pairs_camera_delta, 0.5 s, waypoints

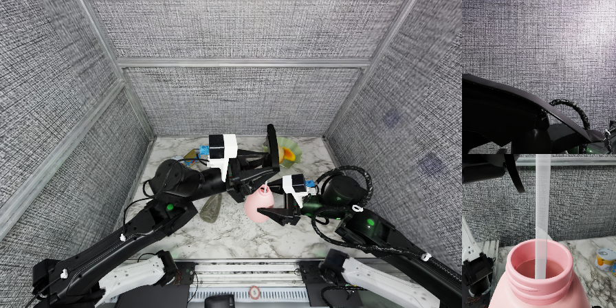R 87 121 457, -98 -9 18, 18 -76 62, 65. L 80 19 335, 92 -32 -22, 11 76 -64, 30. Camera 796, 0 -64 -77

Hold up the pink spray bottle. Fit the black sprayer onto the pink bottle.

R: position x=+0 y=+0 z=+0 grip=-41 | L: position x=-2 y=+29 z=+35 rotation rx=+1.0 ry=+1.0 rz=-0.8 grip=-30
